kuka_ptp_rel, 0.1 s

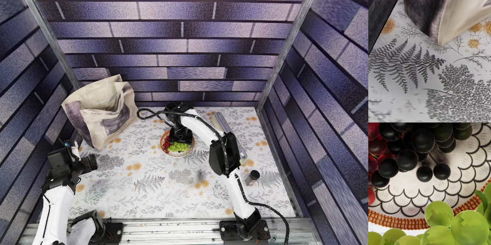R joints 36 131 125 -83 0 43, 364 -40 118, 2 2 -100, -14 -99 -2, 66. L joints 23 48 32 -27 4 3, 255 400 150, 70 23 -68, 31 -95 0, 94. Camera -138 -38 870, 65 -2 -76, -2 -100 1

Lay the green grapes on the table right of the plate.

R: PTP_REL {A1 0.01, A2 0.05, A3 0.03, A4 0.05, A5 -0.04, A6 0.00}
R: GRIP(61.2)
